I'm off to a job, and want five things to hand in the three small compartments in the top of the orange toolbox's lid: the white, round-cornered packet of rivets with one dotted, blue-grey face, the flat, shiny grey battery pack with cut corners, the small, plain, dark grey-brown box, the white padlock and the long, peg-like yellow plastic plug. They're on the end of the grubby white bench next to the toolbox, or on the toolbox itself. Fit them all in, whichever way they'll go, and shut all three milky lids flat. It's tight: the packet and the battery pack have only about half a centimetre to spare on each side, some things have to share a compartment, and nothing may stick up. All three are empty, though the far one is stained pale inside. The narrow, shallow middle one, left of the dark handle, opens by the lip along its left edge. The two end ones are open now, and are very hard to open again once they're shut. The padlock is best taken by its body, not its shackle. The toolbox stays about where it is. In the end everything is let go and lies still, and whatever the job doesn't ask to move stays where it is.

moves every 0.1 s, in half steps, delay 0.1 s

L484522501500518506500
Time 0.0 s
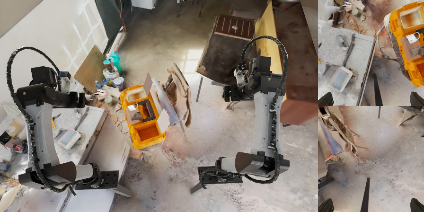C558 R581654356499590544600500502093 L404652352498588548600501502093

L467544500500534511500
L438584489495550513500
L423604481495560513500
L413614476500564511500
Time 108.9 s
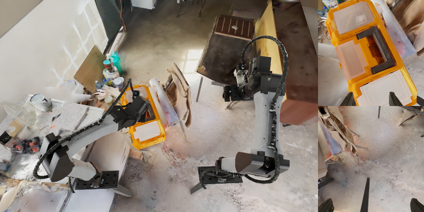C558 R581654356500590544600499502093 L469688358504579561600501492044

L504504496499506501500
L503504497
L503502497
hold
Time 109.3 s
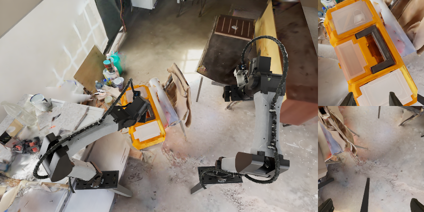C558 R581654356500590544600499502093 L469688357505579561599502490044

hold
hold
hold
hold
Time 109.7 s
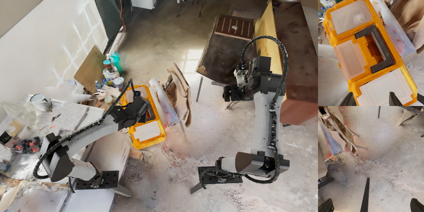C558 R581654356500590544600499502093 L470688357505580560599502489044

hold
hold
hold
hold
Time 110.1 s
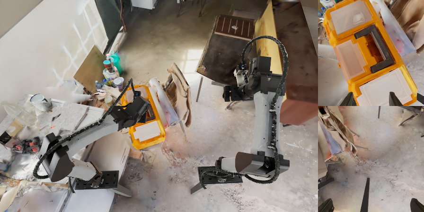C558 R581654356500590544600499502093 L470688357505580560599502489044

hold
hold
hold
hold
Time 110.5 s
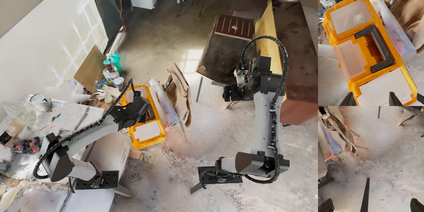C558 R581654356500590544600499502093 L470688357505580560599502489044

done
